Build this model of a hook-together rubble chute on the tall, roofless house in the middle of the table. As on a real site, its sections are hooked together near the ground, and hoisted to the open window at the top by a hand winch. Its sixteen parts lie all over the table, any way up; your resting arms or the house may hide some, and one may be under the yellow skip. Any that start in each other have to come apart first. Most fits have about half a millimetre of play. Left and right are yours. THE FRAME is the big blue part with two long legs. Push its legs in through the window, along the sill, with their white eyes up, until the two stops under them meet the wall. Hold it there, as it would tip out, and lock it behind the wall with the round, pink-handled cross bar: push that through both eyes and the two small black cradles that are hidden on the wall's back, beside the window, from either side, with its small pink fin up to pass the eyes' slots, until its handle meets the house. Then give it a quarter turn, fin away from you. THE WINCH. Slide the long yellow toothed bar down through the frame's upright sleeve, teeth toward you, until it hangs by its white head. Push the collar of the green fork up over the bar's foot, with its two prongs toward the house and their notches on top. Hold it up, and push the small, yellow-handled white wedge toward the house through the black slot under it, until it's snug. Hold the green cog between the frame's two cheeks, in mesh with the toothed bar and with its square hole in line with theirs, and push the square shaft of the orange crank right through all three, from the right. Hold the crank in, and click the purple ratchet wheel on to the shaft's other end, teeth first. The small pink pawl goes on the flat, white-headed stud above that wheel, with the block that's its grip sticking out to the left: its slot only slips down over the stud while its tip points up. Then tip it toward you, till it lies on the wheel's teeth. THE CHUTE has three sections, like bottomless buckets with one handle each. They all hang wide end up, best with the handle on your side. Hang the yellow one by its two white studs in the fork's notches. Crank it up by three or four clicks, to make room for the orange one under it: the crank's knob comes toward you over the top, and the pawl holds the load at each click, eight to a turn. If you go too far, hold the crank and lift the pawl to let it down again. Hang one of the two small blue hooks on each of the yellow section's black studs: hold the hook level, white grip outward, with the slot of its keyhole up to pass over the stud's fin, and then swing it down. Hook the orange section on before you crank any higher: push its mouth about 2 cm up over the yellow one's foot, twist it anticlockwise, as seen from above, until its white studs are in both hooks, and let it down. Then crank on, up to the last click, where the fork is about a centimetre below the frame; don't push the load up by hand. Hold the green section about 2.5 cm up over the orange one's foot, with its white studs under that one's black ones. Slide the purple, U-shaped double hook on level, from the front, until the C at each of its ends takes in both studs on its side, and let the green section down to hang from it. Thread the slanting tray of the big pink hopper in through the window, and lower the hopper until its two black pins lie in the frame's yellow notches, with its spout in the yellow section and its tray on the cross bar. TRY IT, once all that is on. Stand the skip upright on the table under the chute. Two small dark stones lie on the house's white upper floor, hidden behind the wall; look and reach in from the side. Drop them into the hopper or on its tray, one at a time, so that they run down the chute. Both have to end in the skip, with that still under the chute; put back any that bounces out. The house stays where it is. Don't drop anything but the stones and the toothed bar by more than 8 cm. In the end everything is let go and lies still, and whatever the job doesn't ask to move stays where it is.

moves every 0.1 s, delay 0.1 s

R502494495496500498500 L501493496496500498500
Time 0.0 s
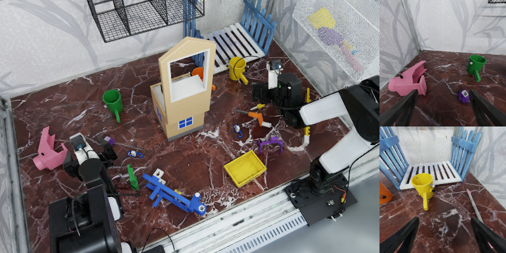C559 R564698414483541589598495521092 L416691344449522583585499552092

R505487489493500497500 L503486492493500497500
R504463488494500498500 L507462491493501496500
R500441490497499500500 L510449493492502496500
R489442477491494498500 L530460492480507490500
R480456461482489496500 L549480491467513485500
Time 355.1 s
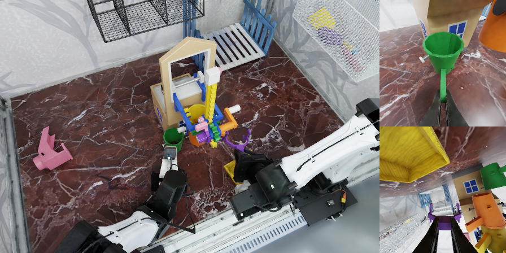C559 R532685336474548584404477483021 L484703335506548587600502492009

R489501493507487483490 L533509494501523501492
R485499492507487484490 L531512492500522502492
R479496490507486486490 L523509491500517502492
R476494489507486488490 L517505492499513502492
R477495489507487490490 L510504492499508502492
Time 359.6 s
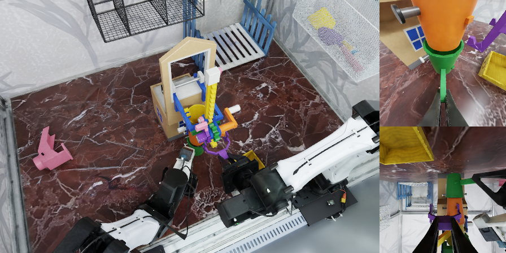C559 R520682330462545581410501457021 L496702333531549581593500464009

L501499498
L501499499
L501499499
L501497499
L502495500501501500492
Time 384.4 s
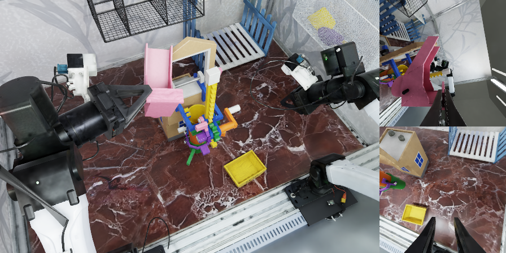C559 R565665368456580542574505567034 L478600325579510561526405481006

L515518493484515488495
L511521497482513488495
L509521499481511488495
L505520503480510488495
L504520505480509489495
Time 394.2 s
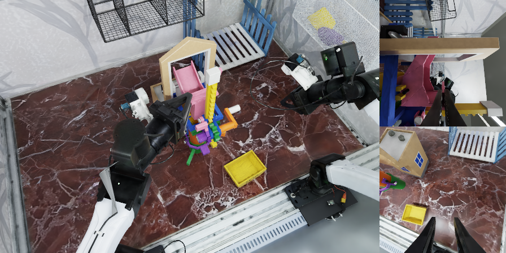C559 R565665368456580542574505567034 L495629344558498582499400498006

L500503500
L500502500
L500503500
L500503500
L500503500
L500502500
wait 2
L500501500500500501514
L500501500500499501514
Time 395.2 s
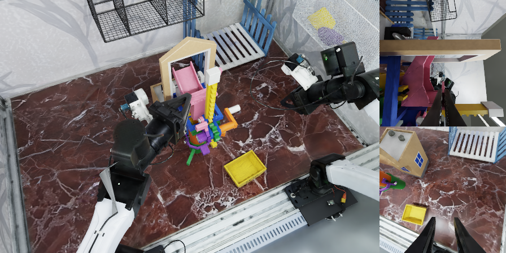C559 R565665368456580542574505567034 L495630344557498582499400498006

L500501500500500501512
L500502500
L501502499
hold
hold
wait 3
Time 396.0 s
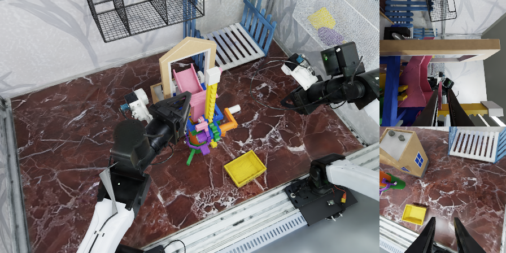C559 R565665368456580542574505567034 L495629344557498582499400498019

L498504494498500500500
L496505489497501500500
L496505490
L495505491497501500500
L496505492
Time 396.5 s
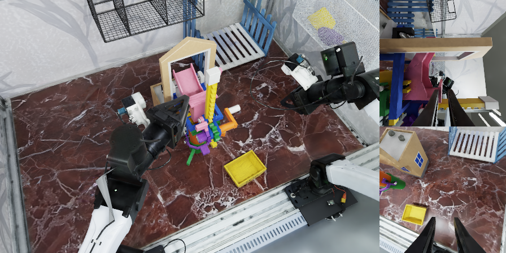C559 R565665368456580542574505567034 L494629341557498582500400498019

L495507492497502500500
L496508493497501501500
L496509494496501501500
L496508495496501500500
L495508495497500500500
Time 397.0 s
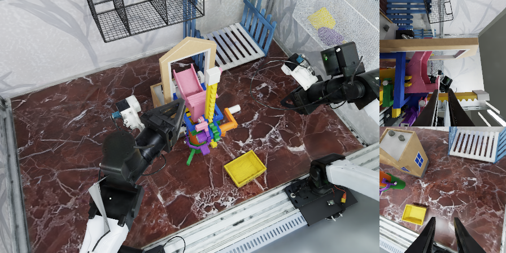C559 R565665368456580542574505567034 L491628338557496582500400496019

L497508497497500500500
L500509498496501500500
L501509501496501500500
L501509502496501500500
L501509502496501500500
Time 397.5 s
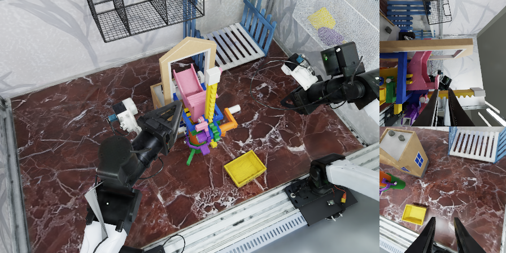C559 R565665368456580542574505567034 L490628336556495583499400495019

L501509502496501500500
L501508502496501500500
L501507501497501500500
L501504501
hold
hold
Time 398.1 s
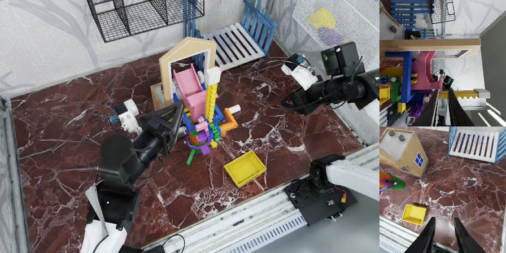C559 R565665368456580542574505567034 L490630336557498582500400498019

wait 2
R492505498502489499494
R484510495504479499494
R476521490504470499500
R472527488504464499500
R470530485504461500500
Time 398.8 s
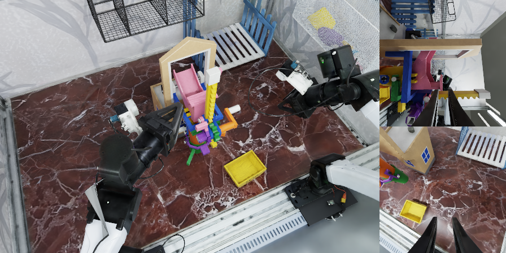C559 R562669365451580535561502579029 L490630337557498582500400498019

R470530485505460500500
R470530483506460501500
R470530482506460502500
R471528481506460503500
R472529480505461503500
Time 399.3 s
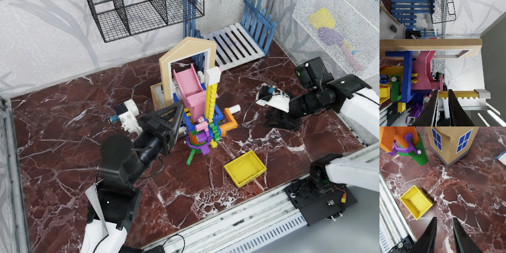C559 R552683359442581510518501598029 L490630337557498582500400498019

R474530478504461504500
R475531476504461504500
R478530475503463504500
R479529474502464504500
R485525477500471503500
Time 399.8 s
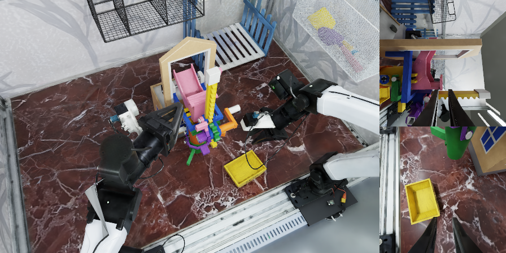C559 R544696350443581484471498596029 L490630337557498582500400498019

R490522478497478501500
R495514484497487501500
R498507488497492501500
R500503491497496501500
R500502491496497501500
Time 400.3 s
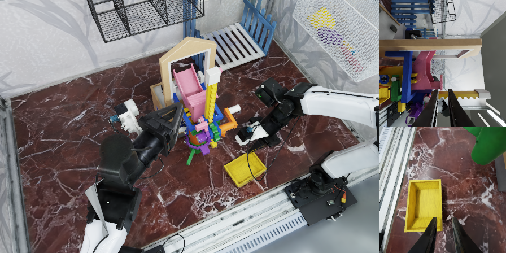C559 R540702346447581473451497587029 L490630337557498582500400498019

R501502491495498500500
R501502491495499500500
R502502491496499499500
R502502493497499499500
R502501495
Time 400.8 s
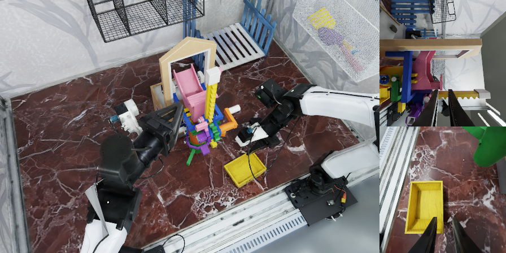C559 R540703345447580471449498586029 L490630337557498582500400498019

R501500498
R502500499
R501500499
hold
hold
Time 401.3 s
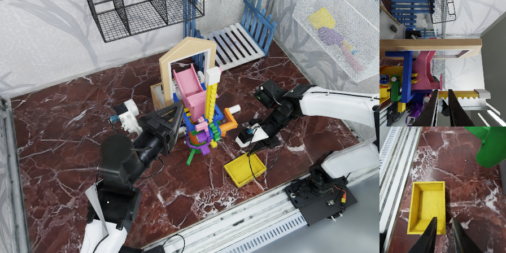C559 R540703344447579469449499586029 L490630337557498582500400498019

hold
R497502502
R494505503502502500500
R490509502
R487512502503503501500
R486515502502503501500
R485516503503503501500
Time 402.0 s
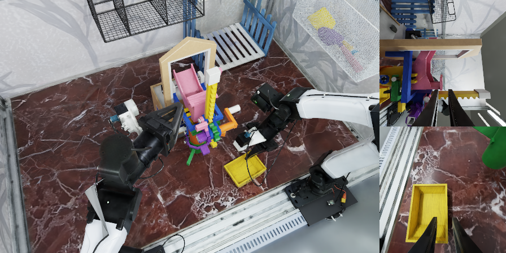C559 R538705342448579468448501585029 L490630337557498582500400498019

R487515503503503501500
R488514503503502501500
R493509504503502500500
R496505504502502500500
R498502505503502500500
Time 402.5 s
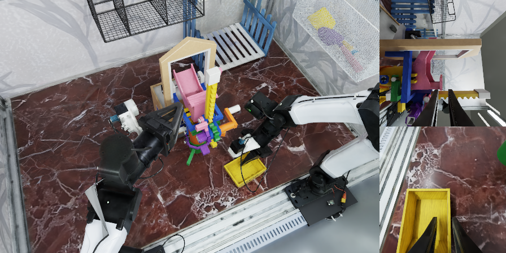C559 R535711339449579466447502585029 L490630337557498582500400498019

R499501505503502500500
R499501506503502500493
R499500507503502500493
R498500507503502500491
R498500507503502500494
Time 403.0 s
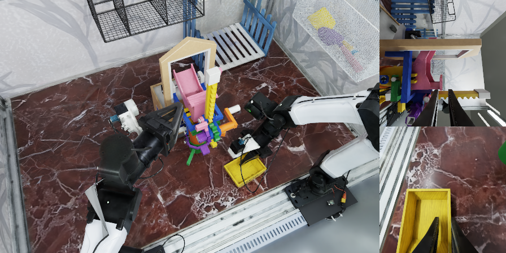C559 R535711339449579466447502585021 L490630337557498582500400498019

R498500507503502500480
R499500507503502500483
R499500506503502500500
R499500505
R499500505
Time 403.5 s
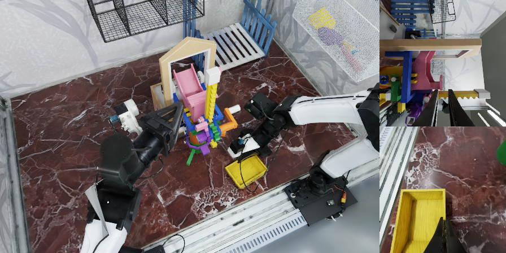C559 R535711339448579467448502585004 L490630337557498582500400498019

R502493502501501499497
R505485499499501497497
R502477500500500499497
R497470502501499501497
R496476501
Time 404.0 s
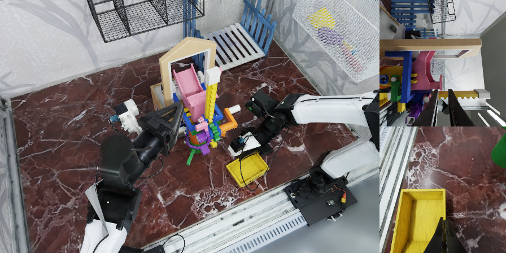C559 R536708340449580469449501586004 L490630337557498582500400498019

R498485498
R501493496
R501495496
R500494497
R499494497
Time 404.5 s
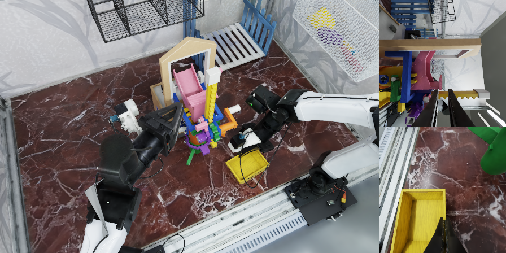C559 R535705341449581470449500586004 L490630337557498582499400498019

R498494498
R497494499
R498495499
R498497498
R498498498
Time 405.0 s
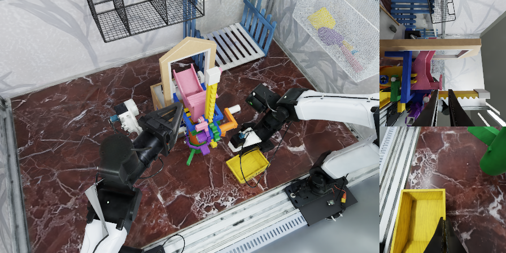C559 R535703341450581470449500586004 L490630337557498582499400498019

R498499498
hold
hold
hold
hold
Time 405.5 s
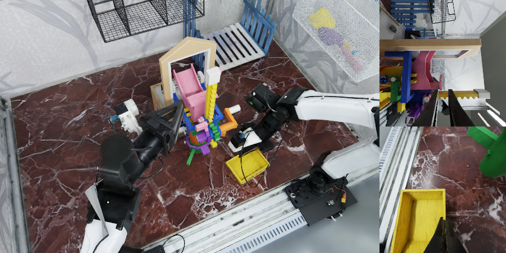C559 R535703340449580469448500586004 L490630337557498582499400498019

hold
R508491495
R515482489
R517468493505501502497
R517461499510501505497
R511457516517503508497
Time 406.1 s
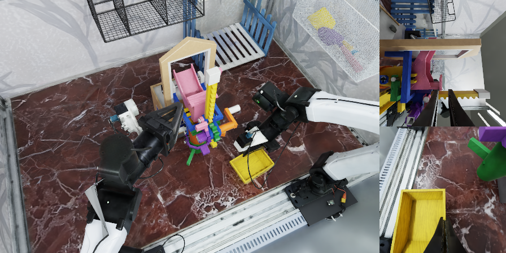C559 R538696339445579472448494585004 L490630337557498582499400498019

R507457529522505510497
R504461537525506509497
R503464541526507508497
R502466542526507507497
R501465544527508507497
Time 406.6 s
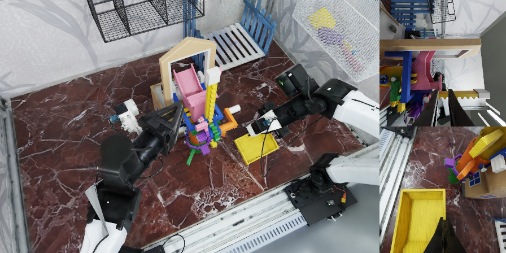C559 R539678348431573495456464583004 L490630337557498582499400498019

R500467547524510507497
R500469550521513507497
R501482555512517506497
R502492558505520505497
R504506563497525503497
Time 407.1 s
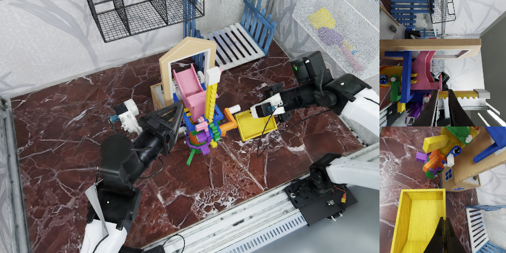C559 R540669362426565517470446579004 L490630337557498582499400498019

R506514566492528503497
R509523565487530503497
R512531562482531504497
R514540553479531503497
R515546545476530503497
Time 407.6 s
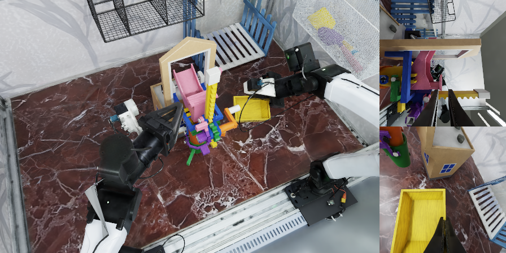C559 R543681382433570525498465594004 L490630337557498582499400498019

R516550536476528502497
R517554531475526502497
R514551523482520501497
R510547516488514501497
R505535509495508501497
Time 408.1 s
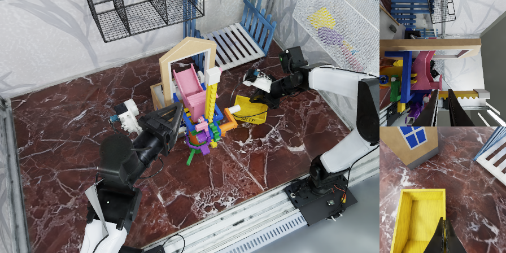C559 R550701393440578520527496596004 L490630337557498582499400498019

R503526505499505500497
R502518503500503500497
R502515501499503499497
R502513501
R502512500
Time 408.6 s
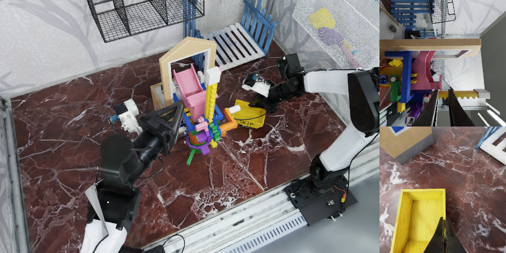C559 R550708394441578519530499595004 L490630337557498582499400498019

R503511500
R503510500
R503510500
R503510499
R503509500
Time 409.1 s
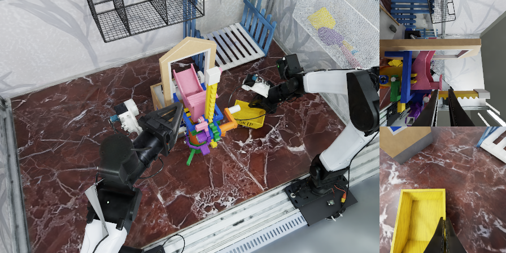C559 R550709394441578519531500595004 L490630337557498582499400498019

R502505501
R502502502
R502501502
R502502501
hold
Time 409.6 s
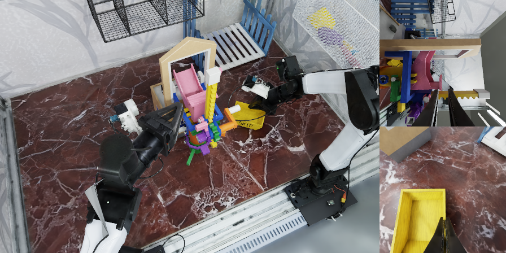C559 R551711394441579520532501595004 L490630337557498582499400498019

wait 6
R500501500
R500500500
R500500501500500500515
R500500501500500500515
R500500501500500500512
R499498500
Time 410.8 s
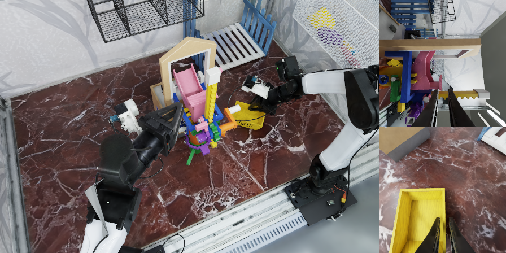C559 R551711394442579520533501595018 L490630337557498582499400498019

R499497500
R499497500
R499497500
R499497500
R499497500
R499497500
R499498500
R499497500
R499498500
R499498500
R499498500
R499498500
R499498500
R499498500
R499498500
R506487492499498502500
R512477484497496503500
R517467472498495512500
R516465463499494521500
R515473453503494529500
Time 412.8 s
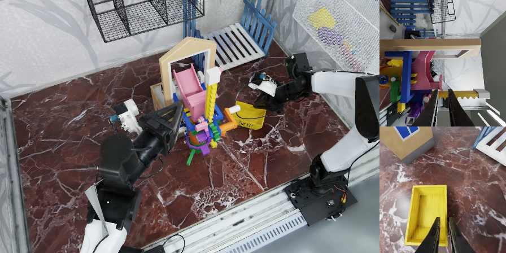C559 R555703391437575520532501595018 L490630337557498582499400498019

R512483445505493533500
R516503459511496530500
R522516479517499526500
R516524496514499518540
R508524504511498511540
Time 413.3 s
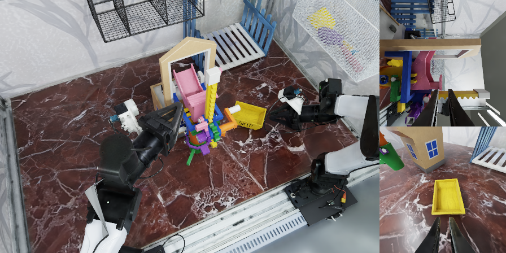C559 R566702378417548528535506593027 L490630337557498582499400498019

R499512506510496505540
R498505503508497503535
R497501500505498502525
R498503497502498502508
R498504495
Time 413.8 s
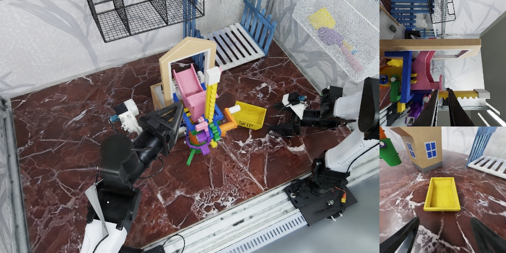C559 R568706380414540531533498594091 L490630337557498582499400498019

R498505495
R498505495497500501500
R498503496
R499501498
hold
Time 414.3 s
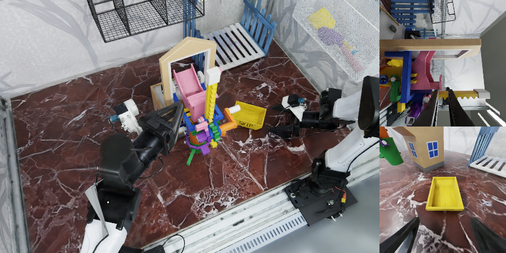C559 R567707379413539530532499595091 L490630337557498582499400498019

hold
hold
R498499505502501502500
R497499509505501504500
R493502510504502504500
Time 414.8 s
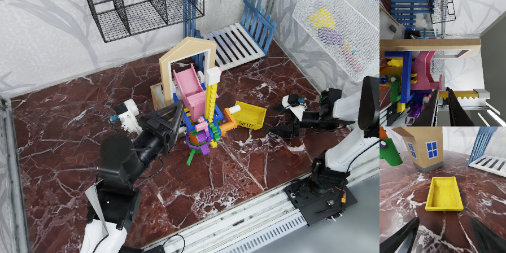C559 R567707379413538531533499594091 L490630337557498582499400498019

R490505509502501502500
R488504509
R489502511
R490503511
R490505510501503499500
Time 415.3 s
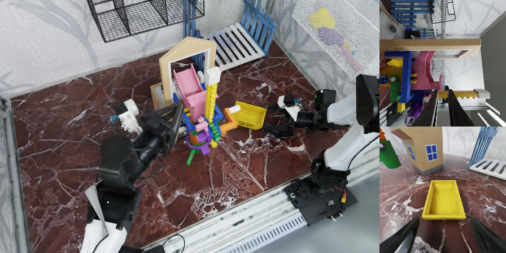C559 R563708381411534531533499595091 L490630337557498582499400498019

R490508509501503498500
R490509508501503497500
R494507507501502497500
R498505505501501497500
R502504504501502497500
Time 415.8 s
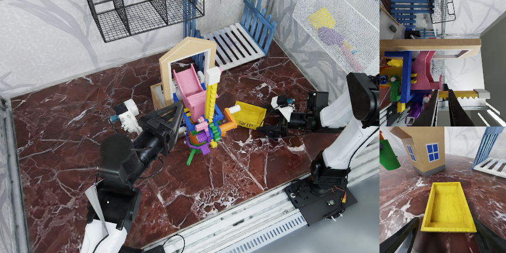C559 R558710381410533530532501595091 L490630337557498582499400498019

R502504504501502497500
R502504504501502497500
R502504504501502497500
R502504504501502497500
R503504504501502497500
R502504504501502497460
R502503503501501498460
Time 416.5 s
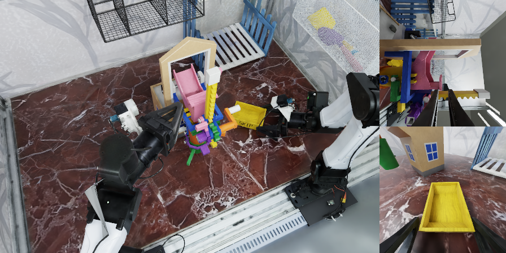C559 R558710381411534531533500595084 L490630337557498582499400498019

R501502502500501499460
R501502501500500499460
R501502501500500499460
R501496498497500499490
R501490495494500499490
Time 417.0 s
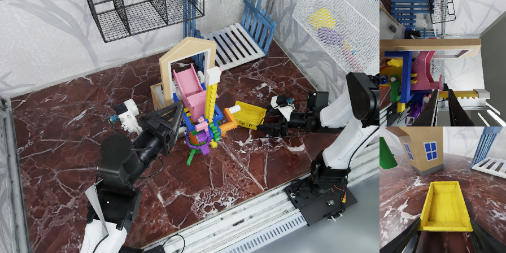C559 R558710382411534531533500594078 L490630337557498582499400498019

R501480498497501499490
R500472501501500500490
R499476502503499501490
R498484501502498502490
R498491499500498503490
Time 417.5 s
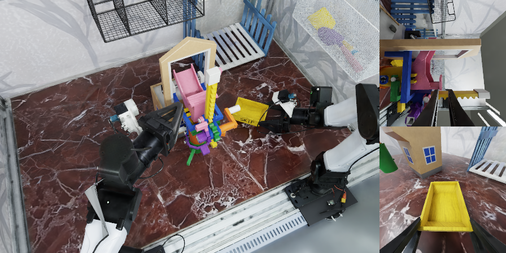C559 R559705382413537533535499594078 L490630337557498582499400498019

R498492499500498503490
R498491500501498503490
R498490500502498503490
R498490501502498503490
R498490501503498502490
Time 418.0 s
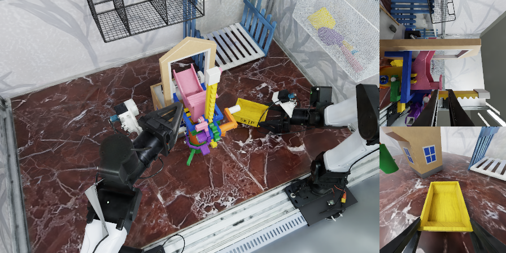C559 R559705382413538532535501594078 L490630337557498582499400498019

R497492500502498502490
R498495499501498502490
R498497499
R499499499
hold
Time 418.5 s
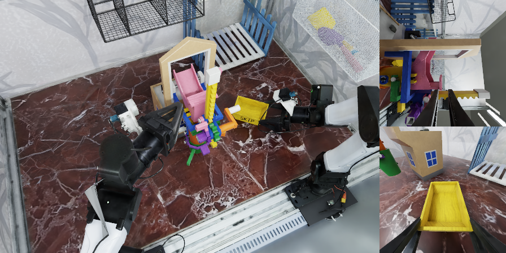C559 R559703382412536531533500594078 L490630337557498582499400498019

hold
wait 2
R492503487501491500490
R483504474502481501490
R473505463504471502490
R468506457504466502490
